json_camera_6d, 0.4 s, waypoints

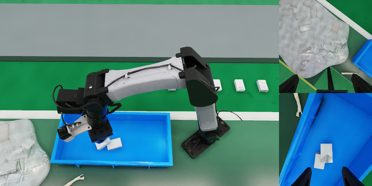R -142 136 728, -15 61 78, -43 -75 50, 54. L -444 163 493, -27 17 95, 80 -51 32, 92. Camera 800, 0 -53 -85
{"right": {"position": [-0.142, 0.136, 0.728], "rotation": [-0.889, 0.264, -0.373, -0.433, -0.750, 0.501], "gripper": 0.054}, "left": {"position": [-0.444, 0.163, 0.493], "rotation": [-0.544, -0.839, 0.002, 0.796, -0.515, 0.318], "gripper": 0.092}}

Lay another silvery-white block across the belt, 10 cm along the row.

{"right": {"position": [-0.137, 0.143, 0.745], "rotation": [-0.898, 0.305, -0.316, -0.431, -0.752, 0.499], "gripper": 0.054}, "left": {"position": [-0.443, 0.163, 0.493], "rotation": [-0.544, -0.839, 0.002, 0.796, -0.515, 0.318], "gripper": 0.092}}
